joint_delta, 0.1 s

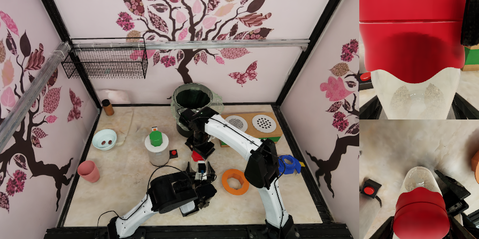R joints 41 125 119 -86 0 85, 309 -27 143, -2 -1 -100, -70 -72 2, 67. L joints -68 135 50 74 -67 -10, 303 -30 52, 100 -1 -5, -1 -100 -2, 91. Camera -132 62 905, 65 0 -76, -2 -100 -1

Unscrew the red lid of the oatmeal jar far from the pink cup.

R500500500500500500459 L500500500500500500496
